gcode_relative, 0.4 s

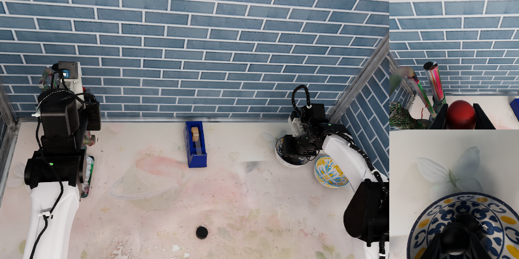R 577 -328 51, 41 -3 -91, -7 -100 0, 35. L 526 307 359, 97 -3 -23, -3 -100 0, 32. Camera 3 194 888, 61 -19 -77, -12 -98 14

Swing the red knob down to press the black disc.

T1 G91 G1 X-3.1 Y0.2 Z7.9 A0.0 B0.0 C-0.2 S48.1
T2 G91 G1 X-32.5 Y-0.7 Z-12.2 A0.1 B1.9 C-0.4 S20.4
